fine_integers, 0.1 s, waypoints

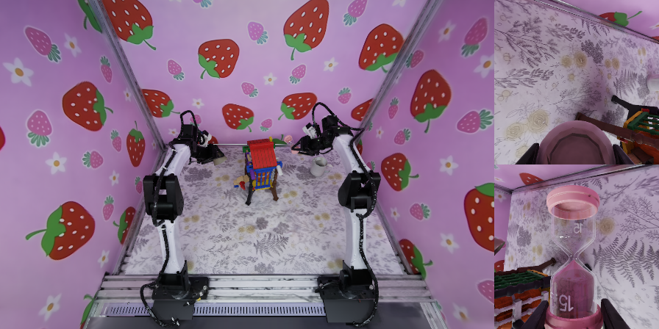R 549 -180 185, 32 69 -65, 18 -72 -67, 42. L 525 202 163, 41 -57 -71, -11 -81 58, 58. Camera -124 55 882, 64 0 -77, 0 -100 -1
54882,-18037,18483,-23264,-635,-4727,4241,52538,20191,16252,24406,327,5725,5754

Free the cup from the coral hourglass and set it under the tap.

53382,-18034,21483,-22246,1835,-3401,3742,49541,22195,17252,24269,3433,4665,5208
